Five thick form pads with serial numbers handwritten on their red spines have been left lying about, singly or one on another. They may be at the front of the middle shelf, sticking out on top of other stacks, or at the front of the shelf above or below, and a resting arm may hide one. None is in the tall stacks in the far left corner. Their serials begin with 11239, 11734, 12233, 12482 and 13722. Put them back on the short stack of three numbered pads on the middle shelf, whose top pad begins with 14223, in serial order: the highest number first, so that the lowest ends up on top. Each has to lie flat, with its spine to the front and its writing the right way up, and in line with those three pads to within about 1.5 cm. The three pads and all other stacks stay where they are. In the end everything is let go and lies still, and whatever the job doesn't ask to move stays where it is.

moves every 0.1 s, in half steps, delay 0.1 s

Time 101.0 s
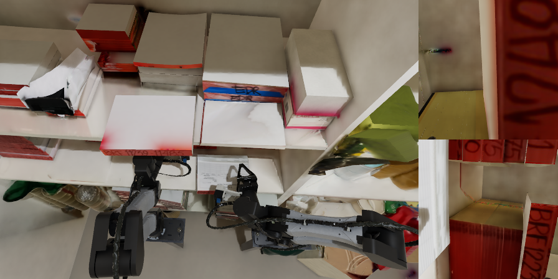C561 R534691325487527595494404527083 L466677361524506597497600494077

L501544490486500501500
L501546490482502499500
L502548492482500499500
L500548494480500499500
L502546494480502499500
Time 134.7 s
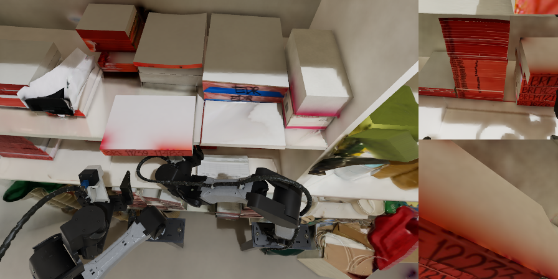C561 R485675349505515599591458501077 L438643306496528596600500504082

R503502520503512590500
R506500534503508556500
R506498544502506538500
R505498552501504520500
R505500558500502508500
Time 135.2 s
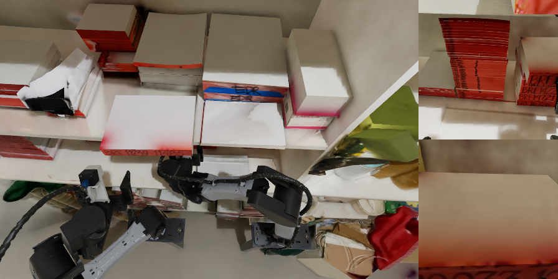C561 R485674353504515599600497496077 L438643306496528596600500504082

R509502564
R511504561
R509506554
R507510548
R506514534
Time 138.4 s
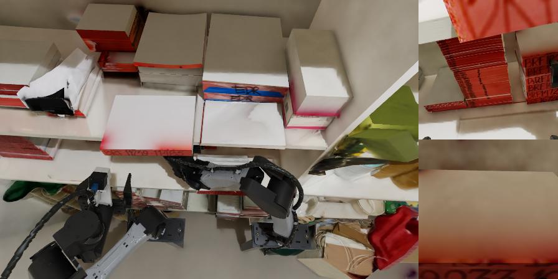C561 R486675364506515599600497495077 L440638304500523597597526494082

L519452485519520549500
L519450483521520549500
R500500470498500498500 L519448483521518549500
R503502440 L521450483523520549500
R503500446 L515458487518514533500
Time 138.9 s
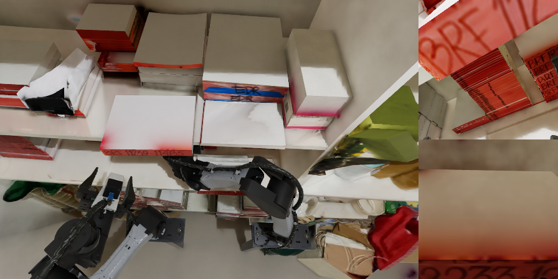C561 R486677361505516599600495495077 L444633302503517599583554488082

R517494439497500490500 L517460487518514531500
R531486440497504486500 L517458487520514533500
R533484446497504486500 L515460487517512527500
R533490438495502478493 L517460489520514531500
R539502434494500470493 L519458489520514535500
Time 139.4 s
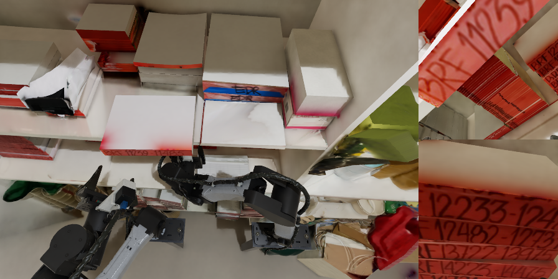C561 R487680349505518598599485498076 L446630301508513599570570485082

R539502448495502474500 L516462491517512527500
R543504444496500470500 L518460491518512531500
R547506441496498466500 L522458491520512535500
R543502452496498472500 L520462493518510529500
R545502447498498470493 L524460495518512531500
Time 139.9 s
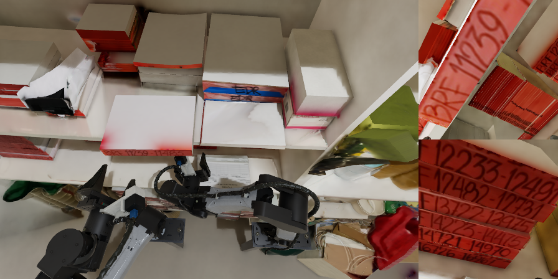C561 R492685336504521598592462504071 L450626300513508599551585486082

R549504445500496466493 L528460496518514537500
R557512435500492460493 L530456496518516541500
R560514433502490456500 L532456498518516545500
R561518439502490454495 L532458500518516541500
R561520443503490452500 L530462500518514539500
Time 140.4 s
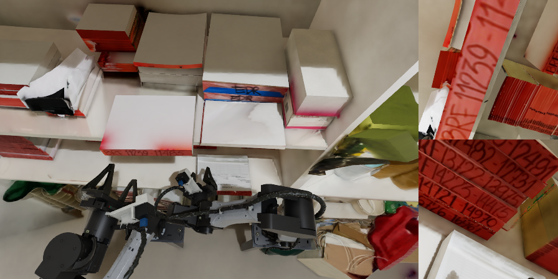C561 R499691323501523597579441513060 L454623299520504598529595490082

R559520447505490452500 L526464499518512533500
R559522449507488450500 L522464499516510529500
R560528455509488445500 L520466499513510525500
R562530457509488445500 L518468501513508521500
R560528463511490447500 L516472501511506517500
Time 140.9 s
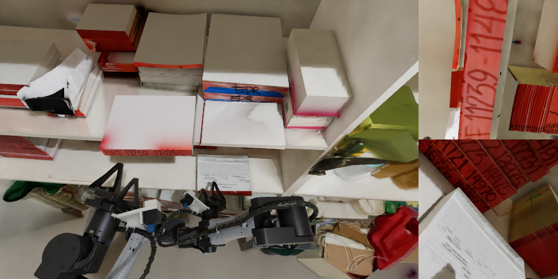C561 R506698311497522597558421520058 L458620299526502597510599495082

R562528467511490447500 L514472501511506515500
R565530474511494447500 L512476501509504514500
R567532480511496447500 L510478503509504510500
R563530487511498449500 L508482504506502508500
R559526489514500453500 L506484504504502506500
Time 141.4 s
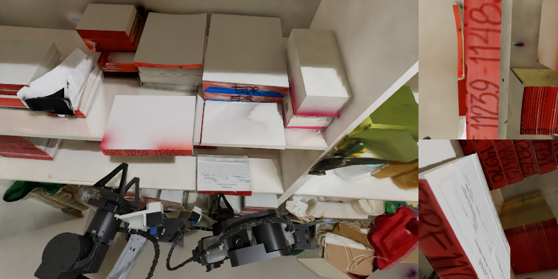C561 R515708305494517598530406518058 L459620298528502596502600498082

R544508496510502467500 L504484504
R538504496510504471500 L504486504
R536498498509504474500 L504484504
R532498498509504474500 L504484504
R530496498509504474500 L502486502
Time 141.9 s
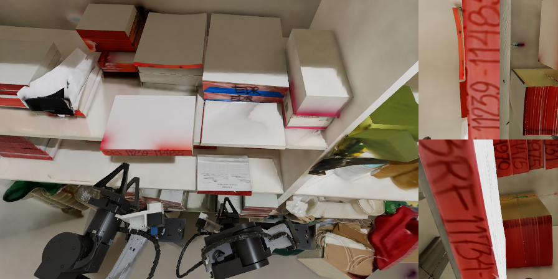C561 R520713303495513599516402513058 L460619299529502596500600498082

R530494498509504474500 L502488500
R526492499509504475500 L500492498
R526492499509504475500 L500494498
R526490499509504475500
R522488499507504478500
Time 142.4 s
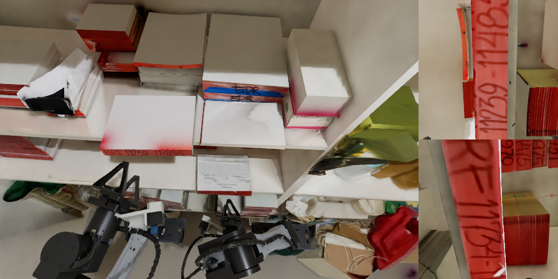C561 R523715303495510599509401511058 L460618299529501596500600499082

R520488499507504478500
R518488501509504479500
R516490501509504479500
R514488501509504479500
R510484499507504484500
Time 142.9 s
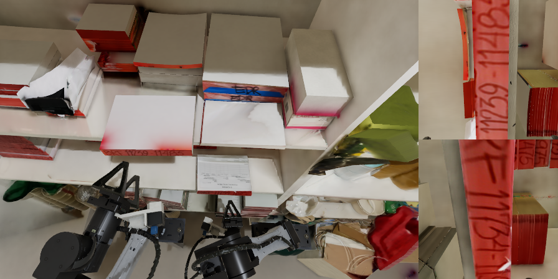C561 R525717302494509599505401509058 L460618299529501596500600499082

R508482500505504484500
R510480499505504484500
R510480501505504484500
R510480501505504484500
R510482501505504486500
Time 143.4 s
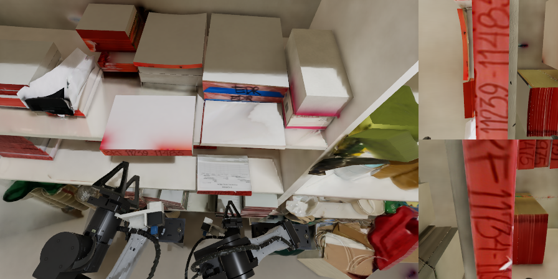C561 R525717302495509599504400509058 L460618299529501596500600499082

R508484502505502488500
R504486502503502490500
R502490500504500492500
R500494500
hold
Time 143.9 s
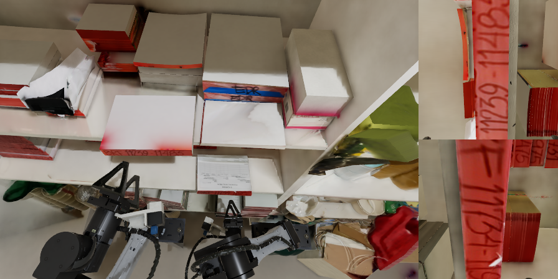C561 R525714302496507600498400507058 L460618299529501596500600499082

hold
hold
hold
R499502520
R500500536
R496502534
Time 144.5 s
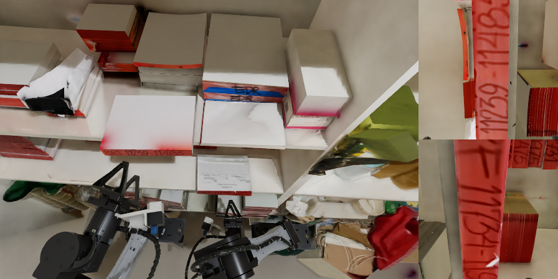C561 R525714304497506600497400506058 L460618299529501596500600499082

R494500534498496504500
R486498529498492508500
R483496521499492510500
R481496519499494510500
R481498517501494510500
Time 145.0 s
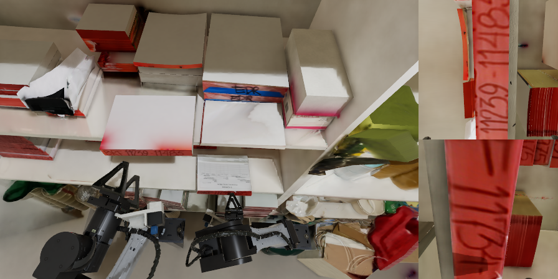C561 R527715310498507600495400507058 L460618299529501596500600499082

R483496517501494510500
R485496519501496510500
R485494515503496510500
R483494513503496510500
R483496511503496510500
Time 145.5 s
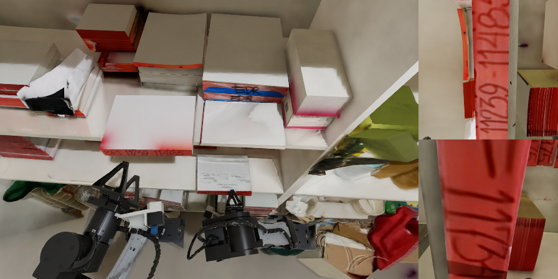C561 R527715312498508600494400508058 L460618299529501596500600499082

R483496511503496510500
R484494509501498510500
R482494509501498512500
R482494507503498512500
R480492507503498512500
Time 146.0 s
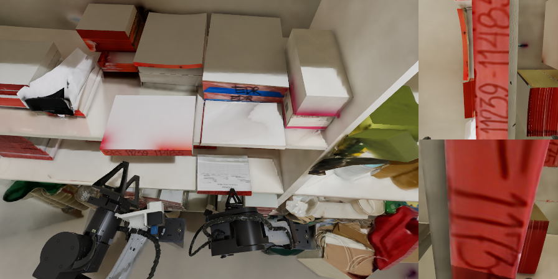C561 R528716314498509600493401509058 L460618299529501596500600499082

R480492505503498512500
R480490505503498514500
R482488505505498514500
R484488505505498514500
R484486503505498514500
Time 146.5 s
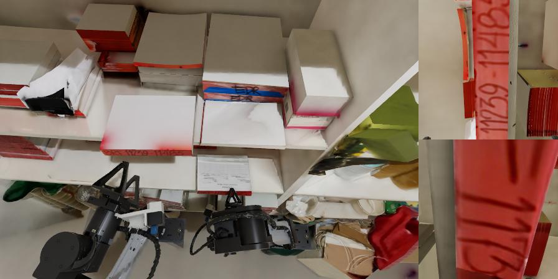C561 R528717314498510599492401510058 L460618299529501596500600499082

R486486503505498514500
R486486503505498512500
R492490502504500508500
R496494502
hold
